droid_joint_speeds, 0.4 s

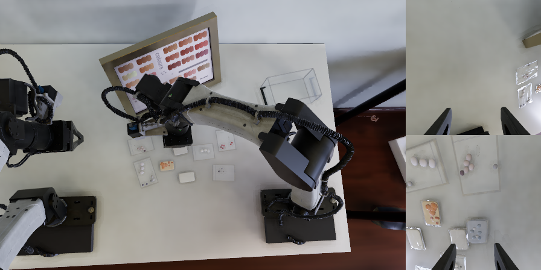R joints 57 115 79 -53 -10 -39, 177 14 40, -14 11 -98, 99 10 -13, 43. L joints 3 61 36 -59 18 1, 169 265 84, 12 -31 -94, -1 -95 31, 57. Camera 2 1 867, 21 -8 -97, -4 -100 7

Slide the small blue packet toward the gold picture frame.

[0.00, 0.00, 0.00, 0.00, 0.00, 0.00, 0.54, 0.00, 0.00, 0.00, 0.00, 0.00, 0.00, 0.39]
